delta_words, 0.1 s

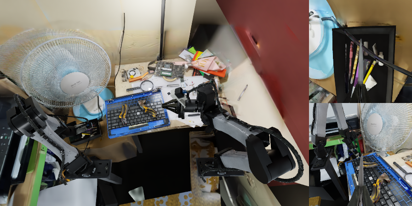R 28 703 357, -98 19 11, 12 8 99, 6. L -456 1006 351, 20 91 37, 32 30 -90, 4. Camera 888, -2 88 47, 100 2 0

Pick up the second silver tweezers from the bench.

R left 30 up 26 near 1 tipaway 3 ccw 4 tipleft 6 close 4 L left 2 down 19 away 13 tipaway 2 close 4
